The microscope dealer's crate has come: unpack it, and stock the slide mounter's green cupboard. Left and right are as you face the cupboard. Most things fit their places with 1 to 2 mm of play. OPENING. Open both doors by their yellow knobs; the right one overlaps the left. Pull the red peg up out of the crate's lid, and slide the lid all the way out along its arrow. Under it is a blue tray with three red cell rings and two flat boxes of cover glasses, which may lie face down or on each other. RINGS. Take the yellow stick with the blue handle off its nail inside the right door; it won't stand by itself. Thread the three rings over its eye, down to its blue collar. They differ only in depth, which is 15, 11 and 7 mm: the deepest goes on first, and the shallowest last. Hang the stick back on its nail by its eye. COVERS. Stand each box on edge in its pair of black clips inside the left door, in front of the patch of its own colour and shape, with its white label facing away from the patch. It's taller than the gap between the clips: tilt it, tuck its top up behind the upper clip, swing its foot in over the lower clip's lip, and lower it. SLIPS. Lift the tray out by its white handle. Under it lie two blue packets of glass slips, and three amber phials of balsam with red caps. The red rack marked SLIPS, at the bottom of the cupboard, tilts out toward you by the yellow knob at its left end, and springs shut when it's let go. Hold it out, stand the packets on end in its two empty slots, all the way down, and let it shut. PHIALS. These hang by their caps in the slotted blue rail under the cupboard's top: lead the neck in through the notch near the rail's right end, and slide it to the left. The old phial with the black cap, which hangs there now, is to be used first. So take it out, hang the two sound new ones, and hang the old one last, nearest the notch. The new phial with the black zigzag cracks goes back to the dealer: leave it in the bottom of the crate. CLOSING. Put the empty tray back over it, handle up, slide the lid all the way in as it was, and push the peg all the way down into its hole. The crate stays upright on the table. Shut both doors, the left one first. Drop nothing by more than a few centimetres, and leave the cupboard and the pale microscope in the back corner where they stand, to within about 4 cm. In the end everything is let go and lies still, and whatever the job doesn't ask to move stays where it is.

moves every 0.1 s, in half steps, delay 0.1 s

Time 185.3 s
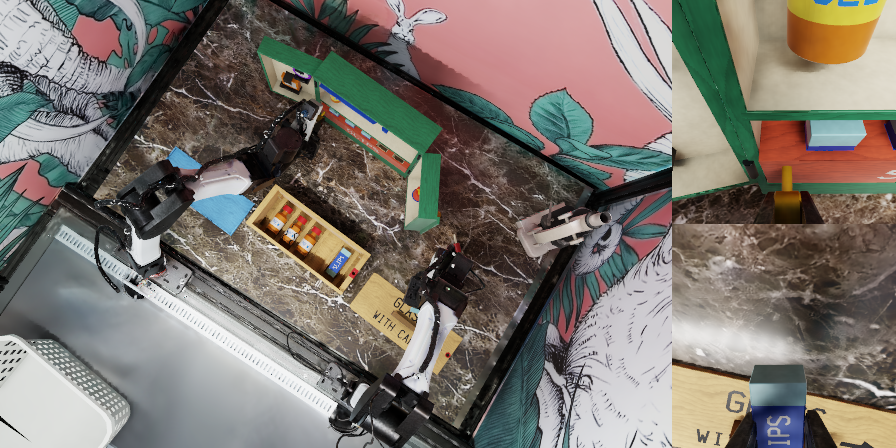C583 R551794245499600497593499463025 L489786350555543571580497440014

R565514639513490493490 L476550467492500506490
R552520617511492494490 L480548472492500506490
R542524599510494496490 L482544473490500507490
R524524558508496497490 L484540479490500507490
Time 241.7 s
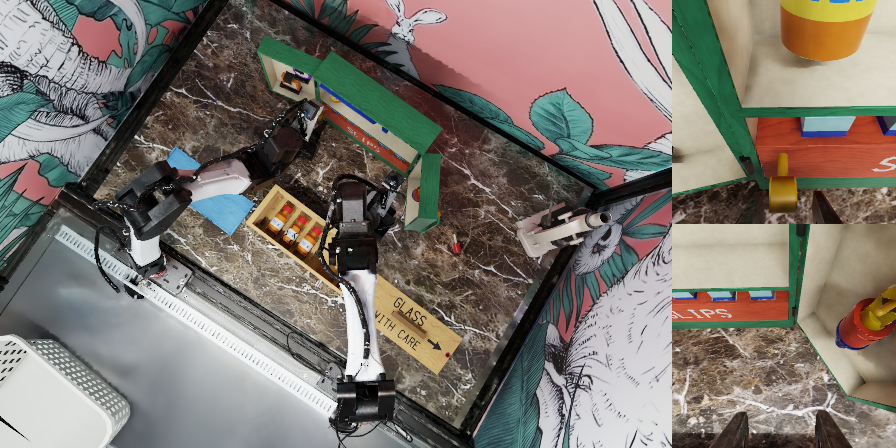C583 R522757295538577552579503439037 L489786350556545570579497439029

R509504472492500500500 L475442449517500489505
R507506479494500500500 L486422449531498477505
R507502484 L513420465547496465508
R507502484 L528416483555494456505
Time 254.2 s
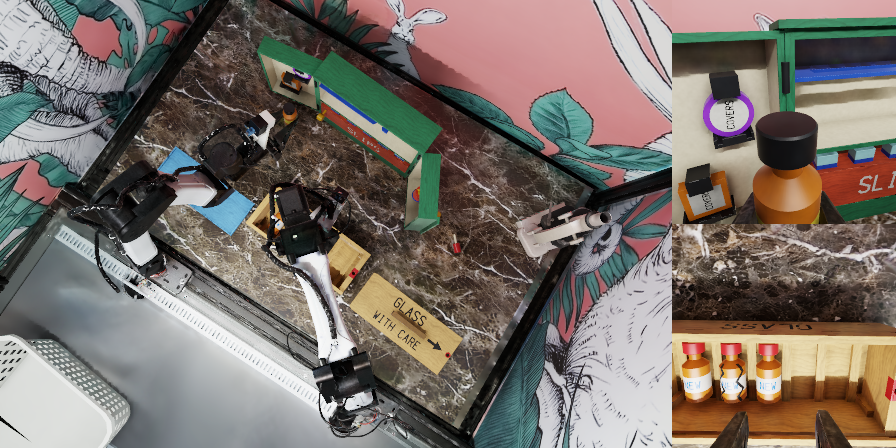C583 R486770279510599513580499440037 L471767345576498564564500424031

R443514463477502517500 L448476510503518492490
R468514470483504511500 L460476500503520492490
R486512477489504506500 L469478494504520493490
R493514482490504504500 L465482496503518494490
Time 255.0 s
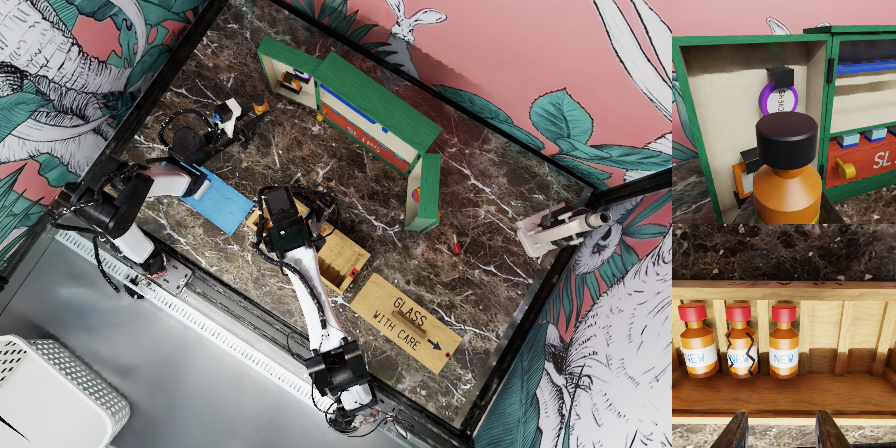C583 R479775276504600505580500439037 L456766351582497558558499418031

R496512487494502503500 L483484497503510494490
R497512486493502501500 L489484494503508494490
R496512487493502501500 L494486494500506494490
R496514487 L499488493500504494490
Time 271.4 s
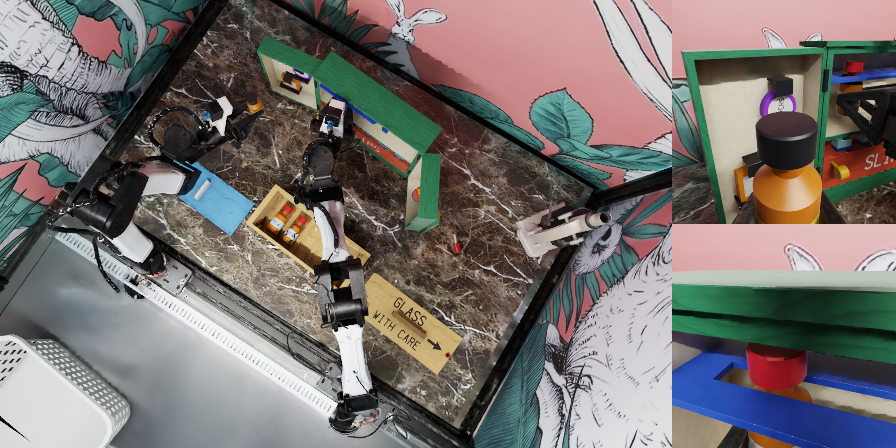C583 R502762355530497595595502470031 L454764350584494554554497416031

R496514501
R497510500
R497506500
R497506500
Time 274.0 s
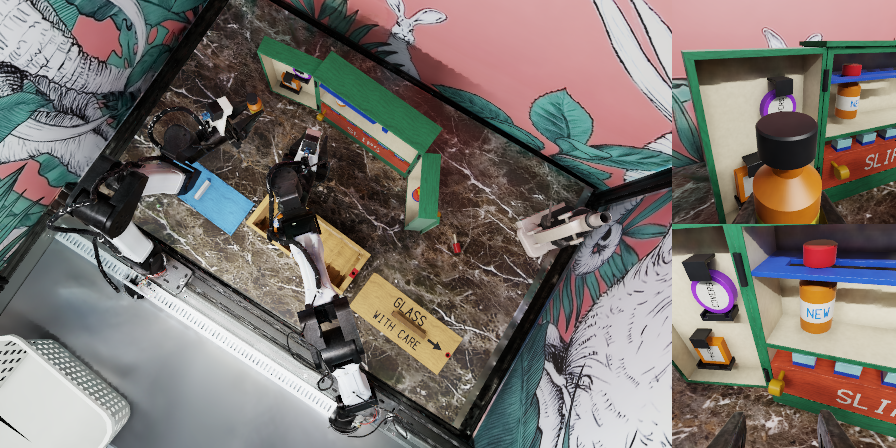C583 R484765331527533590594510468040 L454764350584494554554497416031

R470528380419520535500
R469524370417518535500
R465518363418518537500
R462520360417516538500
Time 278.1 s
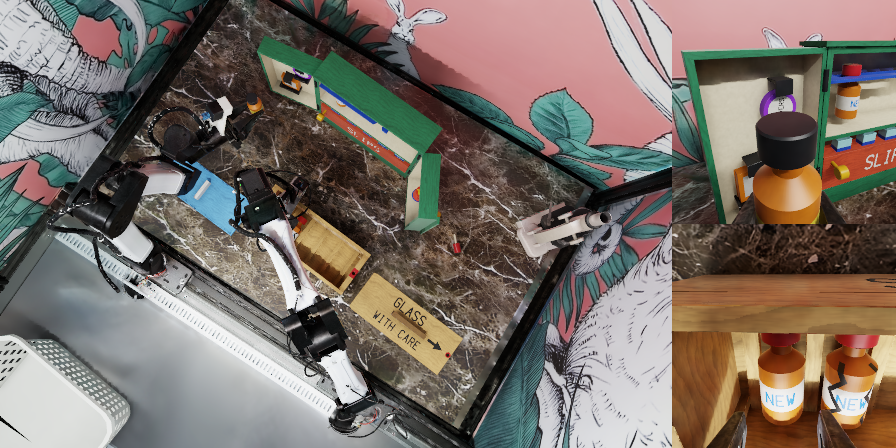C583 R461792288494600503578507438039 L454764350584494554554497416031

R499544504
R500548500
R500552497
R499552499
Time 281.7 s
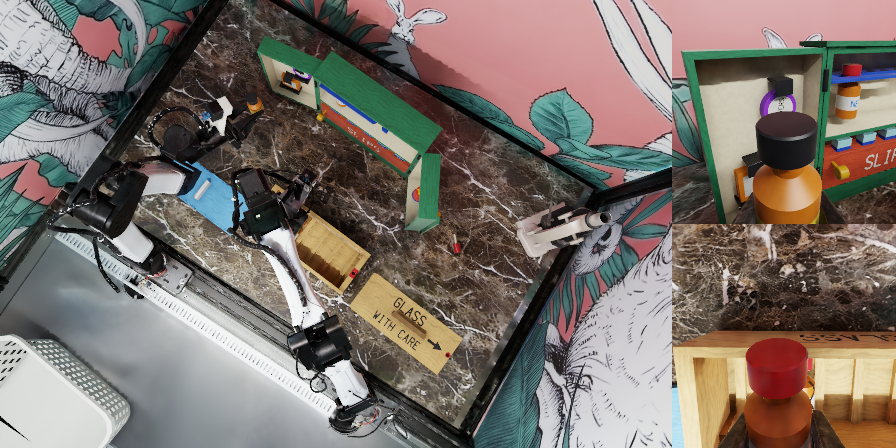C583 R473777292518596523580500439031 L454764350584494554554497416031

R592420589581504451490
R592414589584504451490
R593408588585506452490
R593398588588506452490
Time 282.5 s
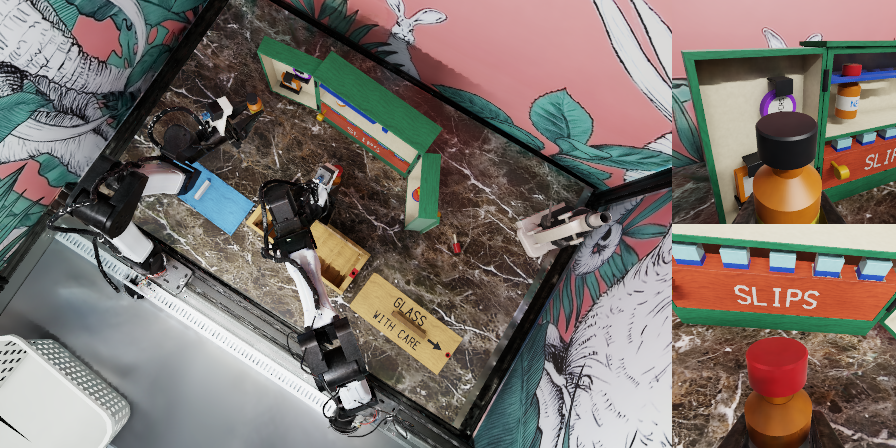C583 R498776311553546571582495442031 L454764350584494554554497416031

R586378575593508452490
R579402565576508461490
R573416557561506470490
R557416540547504482490
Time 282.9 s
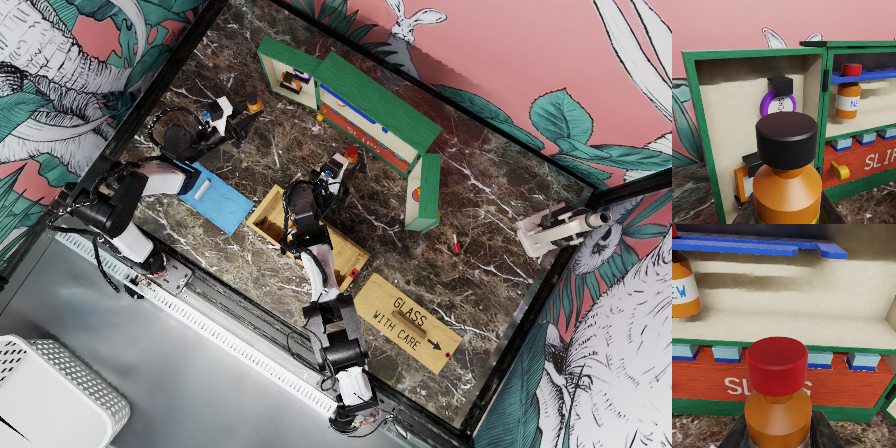C583 R507772321559517579580496441031 L454764350584494554554497416031

R531408528538500493490
R508406520534498497490
R497426511527496501490
R499450504518496501490
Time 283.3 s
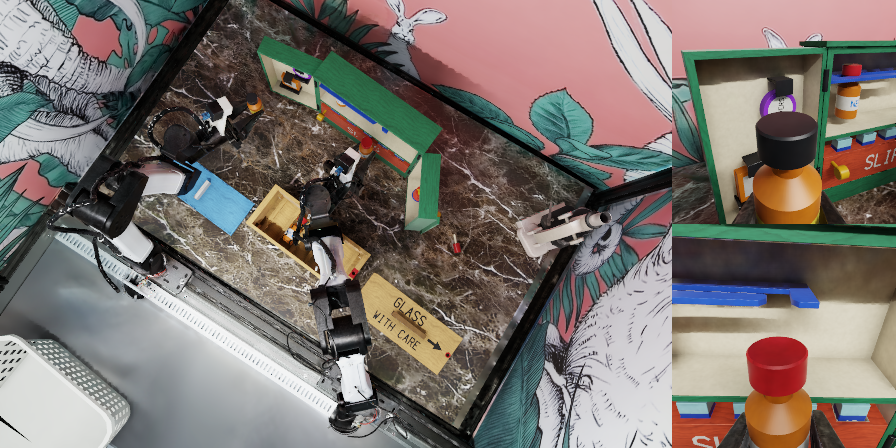C583 R514767325563505578578497438031 L454764350584494554554497416031

R499458504516496501490
R497460503516496501490
R499460501516498501490
R499464501514498503490
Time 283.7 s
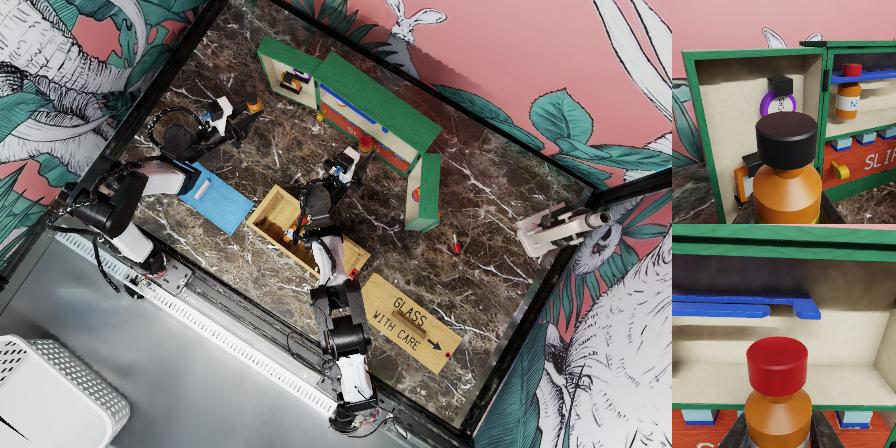C583 R514766326562503579579498438031 L454764350584494554554497416031

R500470500510498501490
R500476500507498501490
R500480500
R500482500
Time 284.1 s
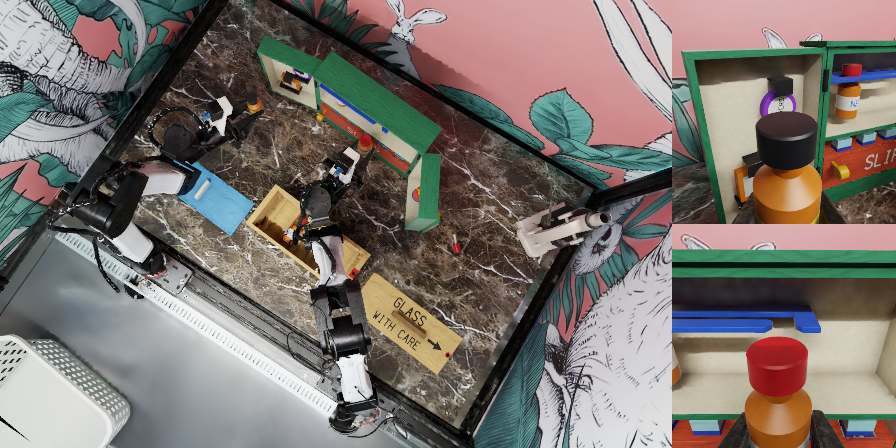C583 R513764326561500579579501439031 L454764350584494554554497416031

R500484500
R501486499
R500488497
R500490497
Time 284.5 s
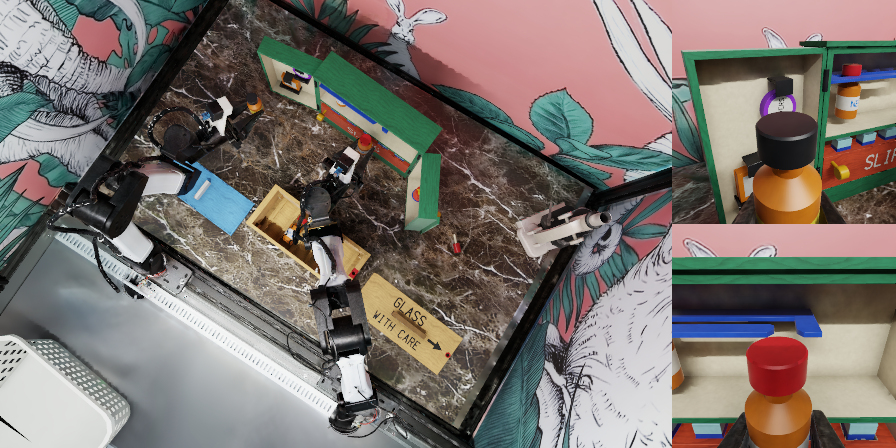C583 R513763326561500580580502439031 L454764350584494554554497416031

R501496499
hold
R500506500
R500506500
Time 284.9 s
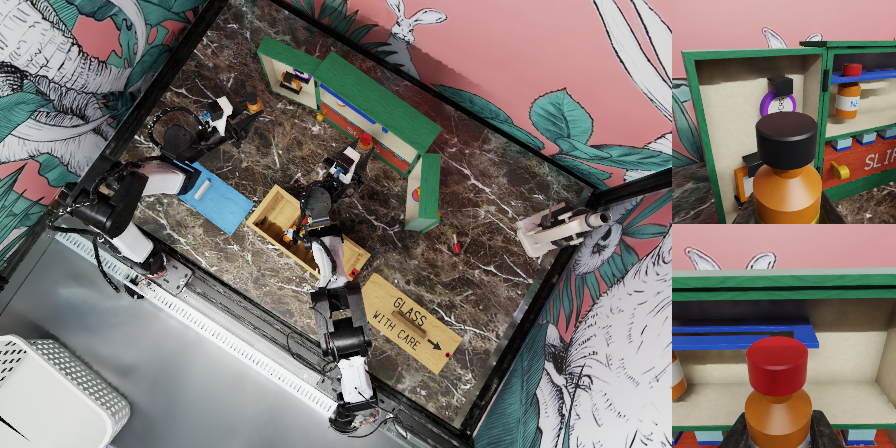C583 R513761326561499580580503439031 L454764350584494554554497416031

R500506500
R500506500
R500506500
R500506500
R500504500
R500504500
R506504506
R510504510
R514504514
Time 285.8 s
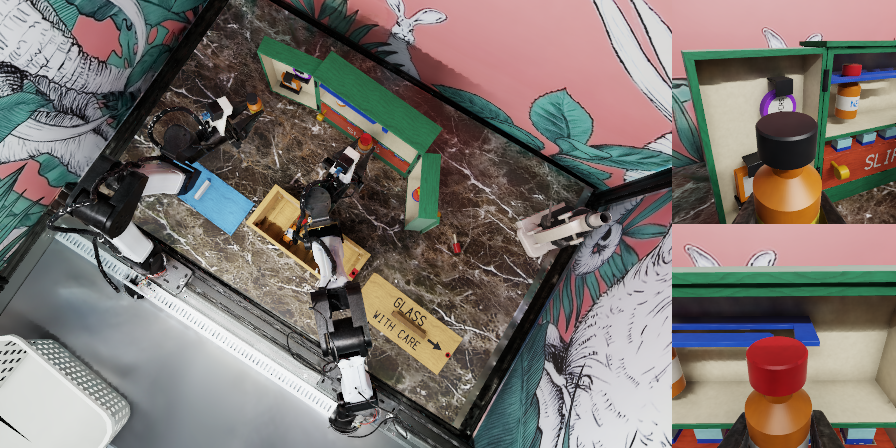C583 R513762326561500580580502439031 L454764350584494554554497416031

R517506517499502501490
R517512517
R514518517
R510524516
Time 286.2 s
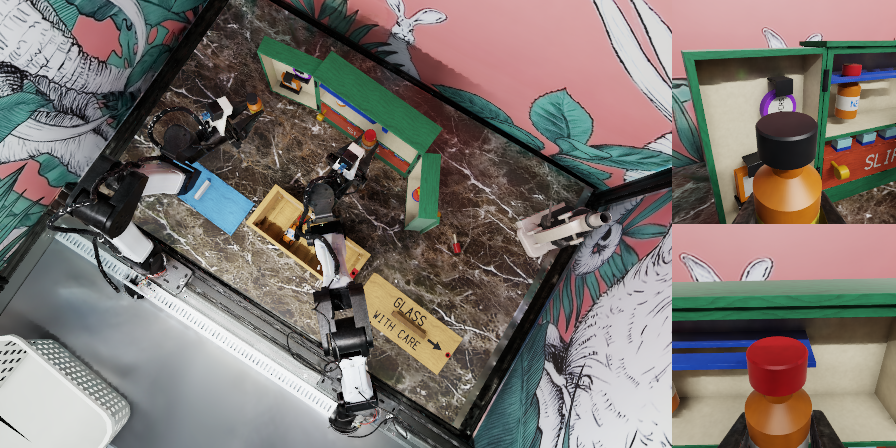C583 R516759328561499579579503439031 L454764350584494554554497416031

R507528513
R504532510494500500490
R503534508493500501490
R503534508494500500490
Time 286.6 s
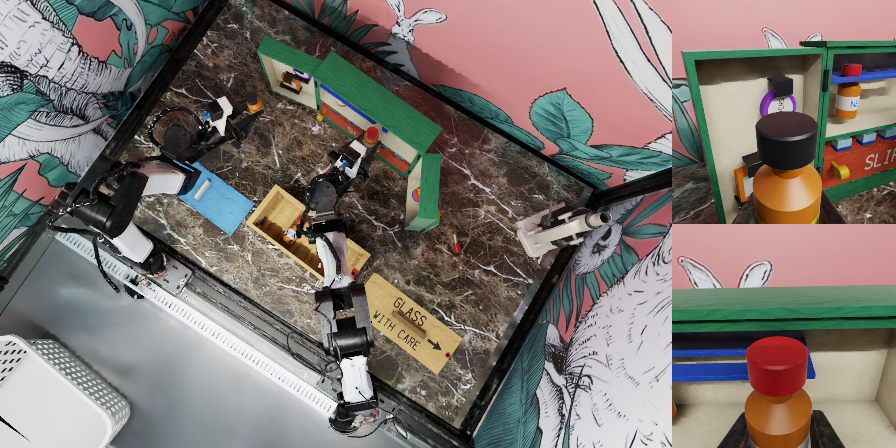C583 R516758329561499579579503439031 L454764350584494554554497416031

R501530507
R501522504
R501506501
R500494500
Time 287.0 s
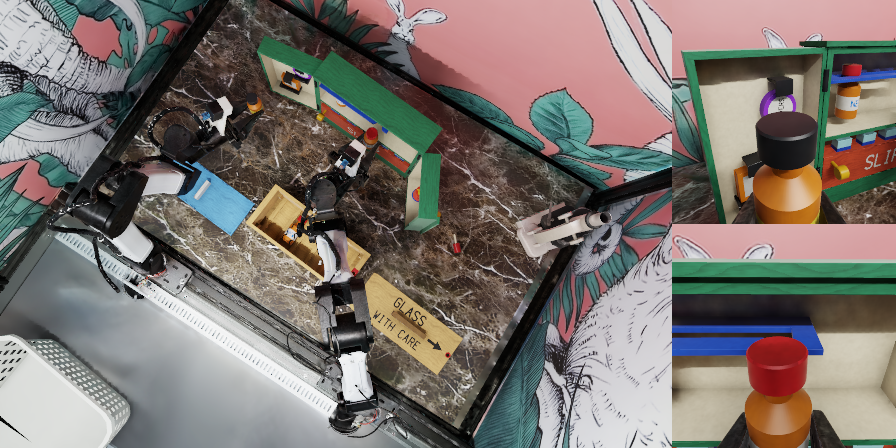C583 R517763329561501579579501439031 L454764350584494554554497416031

R500492500
R500494500
R500494500
R501496499
R501496499
R501496499
R501496499
R500496500
R503494503
R507494507
R508496511
R510498516
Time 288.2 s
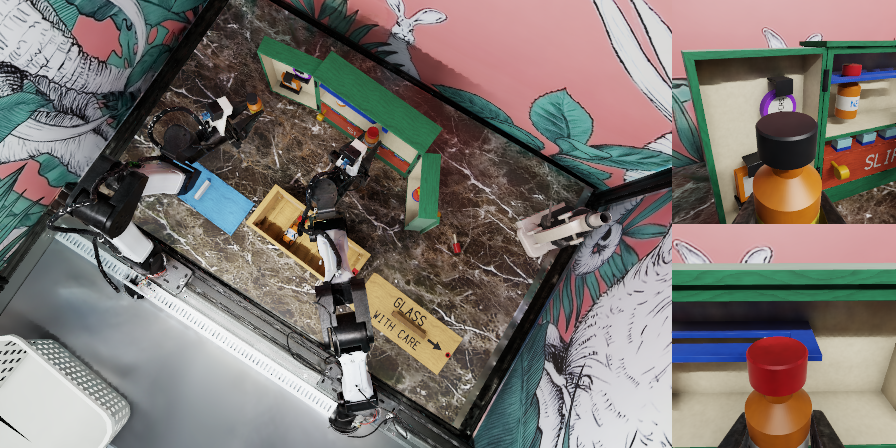C583 R517762330562500579579502438031 L454764350584494554554497416031

R507506516
R506516514
R506520514494498500490
R507520513494498500490
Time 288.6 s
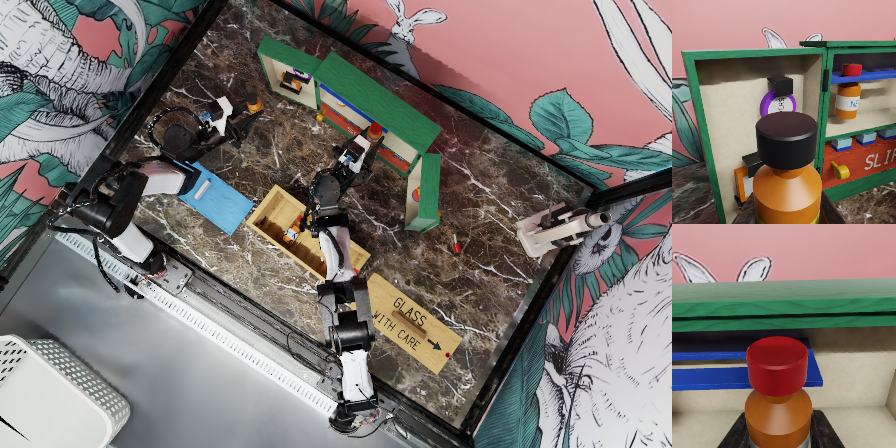C583 R519760332562498579579504438031 L454764350584494554554497416031

R507518513494498500490
R507516513494500500490
R508514514
R508510514
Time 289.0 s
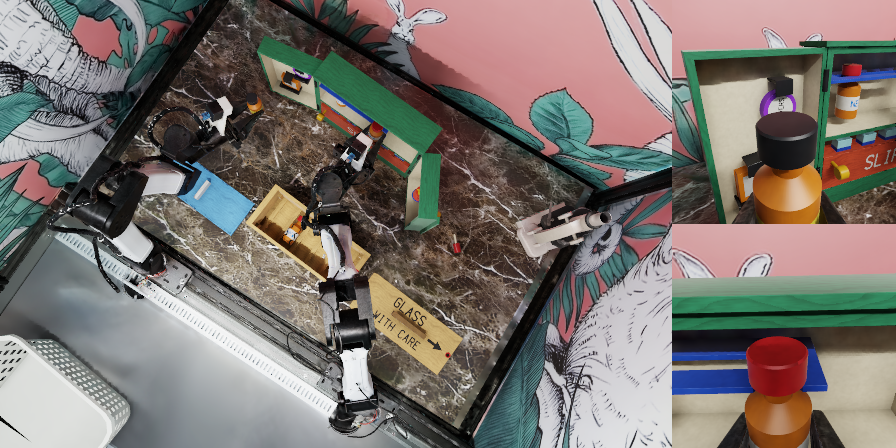C583 R520761334561499579579503439031 L454764350584494554554497416031

R508508514
R508506514
R508506511
R504504507
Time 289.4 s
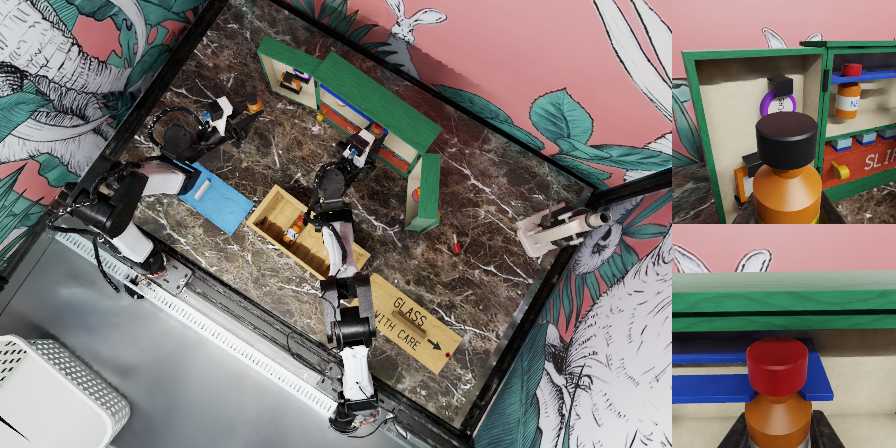C583 R521761335561500579579503439031 L454764350584494554554497416031

R501504504
R501504504
R501504504
R501504504
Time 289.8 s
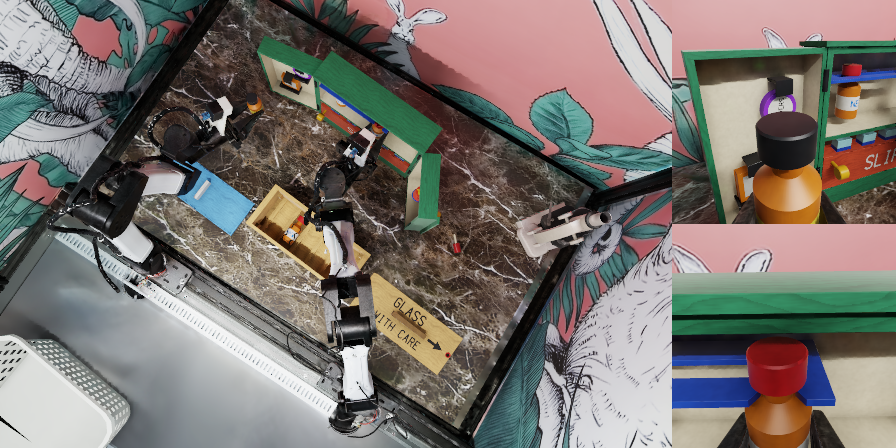C583 R521761335561500579579502439031 L454764350584494554554497416031

R501504501
R500504500
R499504501
R500504500
R500504500
R500504500
R500504500
R503504506
R507502510
R511502514
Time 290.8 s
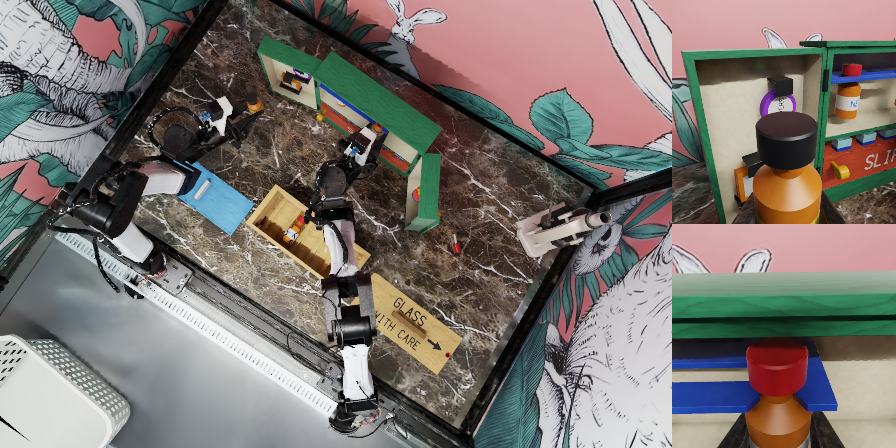C583 R522761336562500579579503438031 L454764350584494554554497416031

R511502517
R499502516
R486502514
R475502514499498499490
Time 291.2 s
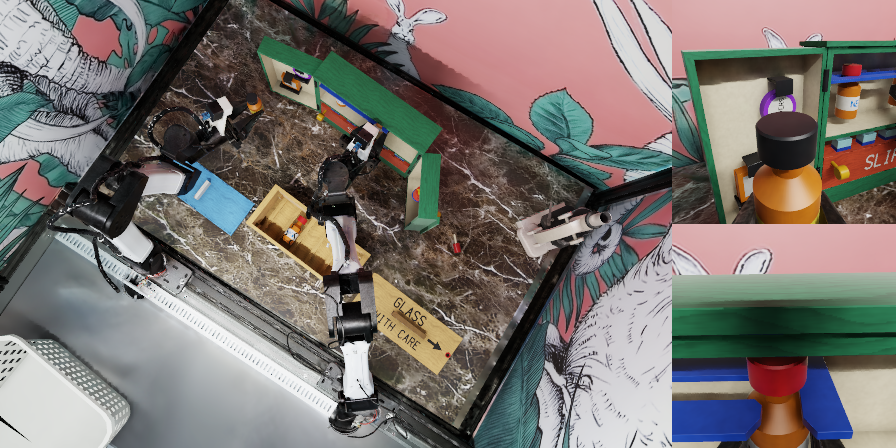C583 R523761339562500579579503438031 L454764350584494554554497416031

R467500516
R459500524499494499490
R450500530499490499490
R460500523497490500490
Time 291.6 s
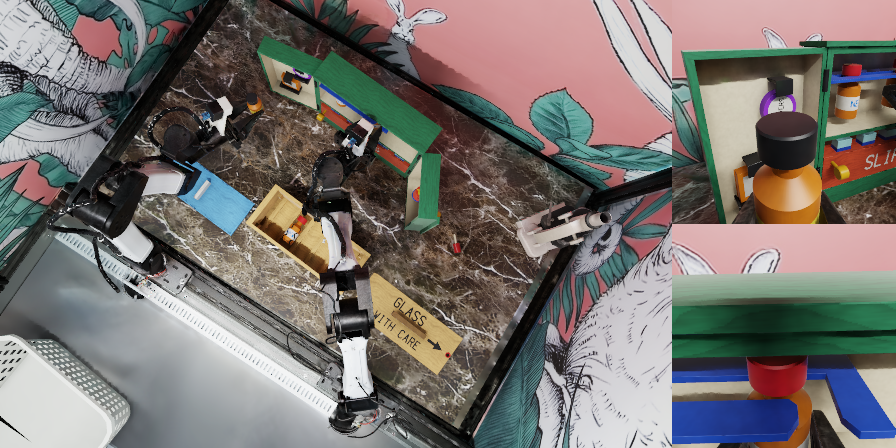C583 R519761341561500579579503439031 L454764350584494554554497416031

R462500521496490499490
R465500521497490497490
R460500523499490499490
R466500520499490499490
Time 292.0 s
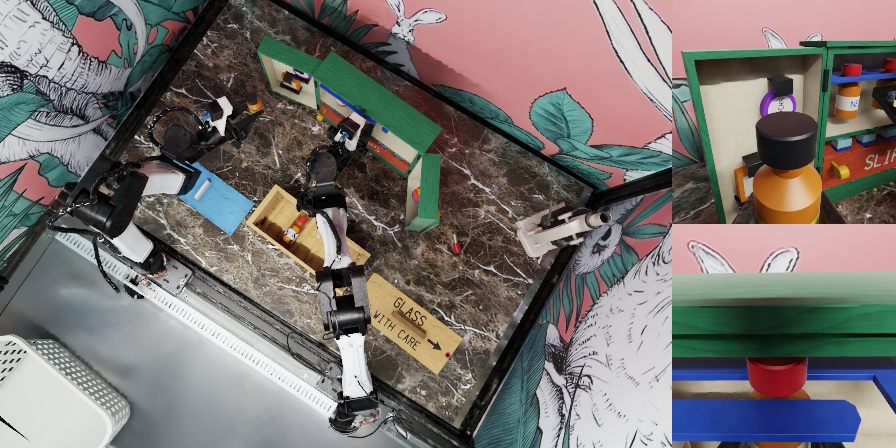C583 R515761345559500581581503441031 L454764350584494554554497416031

R472500517499492499490
R476500516499492499490
R475500517499492499490
R477500514499492499490
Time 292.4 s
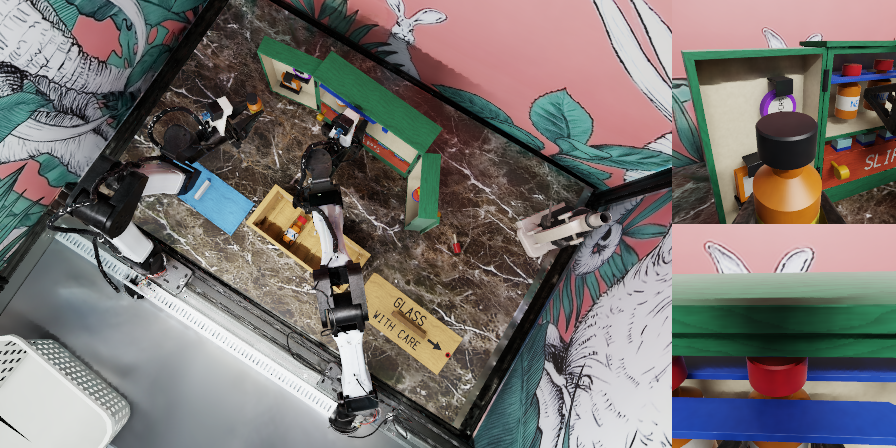C583 R512761347556500583583503444031 L454764350584494554554497416031

R483506511499494499490
R487512507
R489512506
R490512504
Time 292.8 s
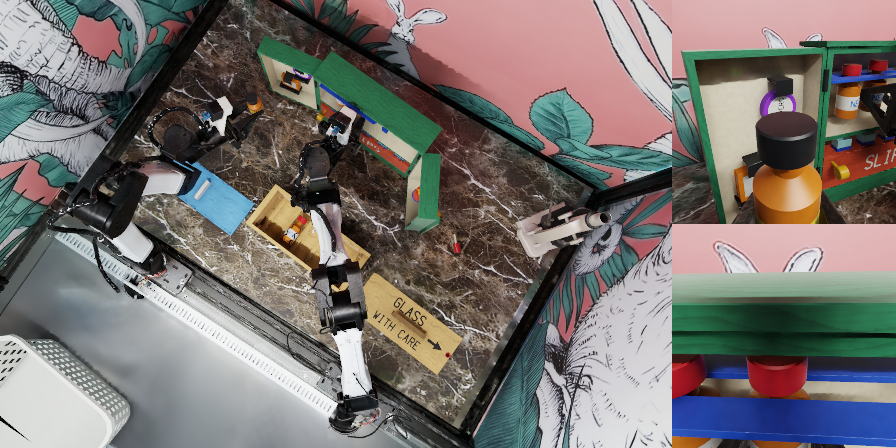C583 R510761348555500583583503445031 L454764350584494554554497416031

R490510504
R492510503
R493508501
R496506501
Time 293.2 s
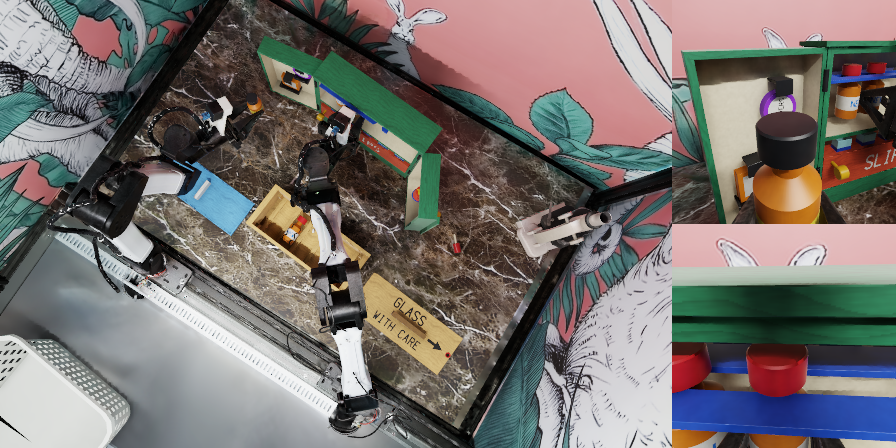C583 R510762349555500584584503445031 L454764350584494554554497416031

R497504500
R500504500
R500504500
R499504499
R500504500
R500504500
hold
R500504500
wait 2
R500502500499500499514
R500500500497500500509
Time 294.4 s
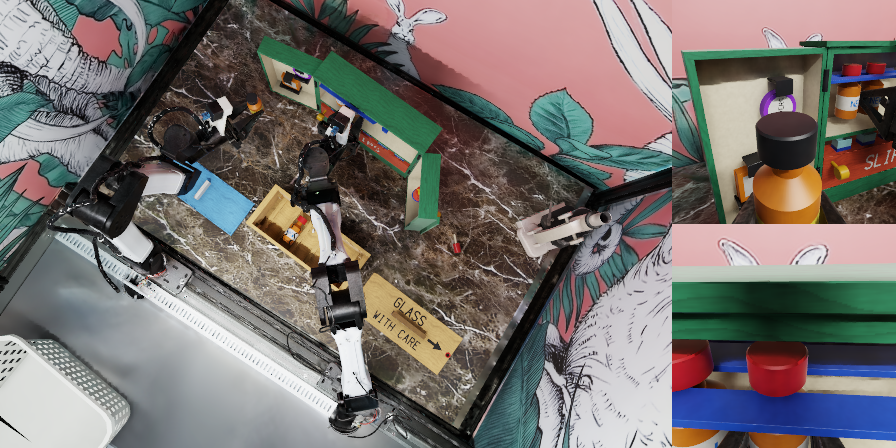C583 R510762349554500584584503446032 L454764350584494554554497416031

R484500476497500500505
R472498452
R465496425499498501500 L537500480500494500490
R462462411504496501500 L575498462500488500490
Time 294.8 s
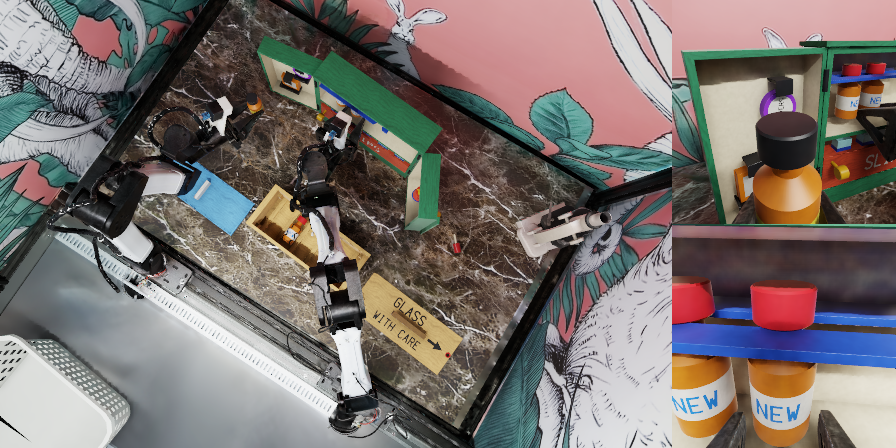C583 R507769345553504585585498447040 L454764350584494554554497416031

R490454391500488500500 L606498445500482500490
R517454378497480500500 L608500449500476500490
R530454371494472500500 L596500469500466500490
R533452377496466501500 L592506479499460501490
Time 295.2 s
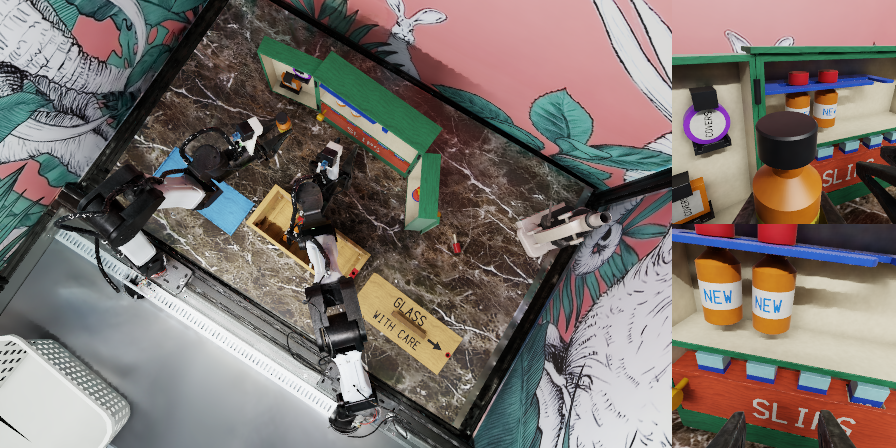C583 R505774324544515589590490457040 L475762337583491555555497416031

R527458380493462501500 L592512479497460506490
R517470378490460501500 L592514473497460506490
R511480378489456500500 L592516473497462506490
R509490378484456499500 L591520472497462508490
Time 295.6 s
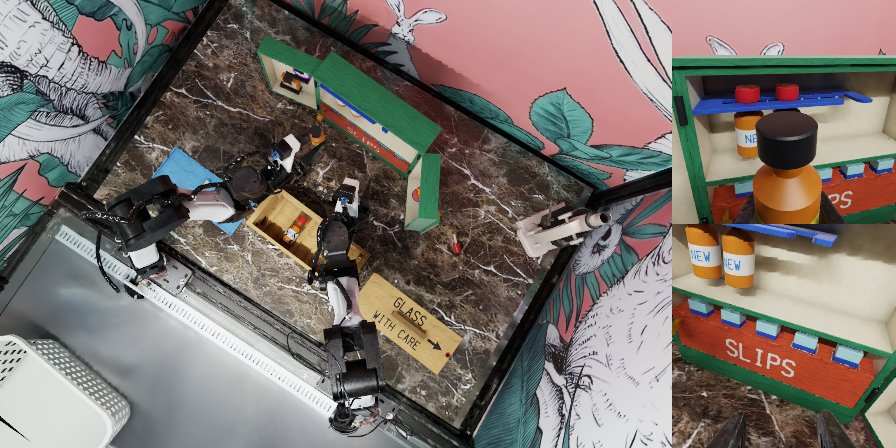C583 R511773306530523593595487472040 L491761330576490564564496423031

R509500376480456497500 L592522470496462510490
R507506374477454494500 L593522466497464511490
R507516371475452494500 L574524492497470511490
R507526368469448494500 L551530520499476513490
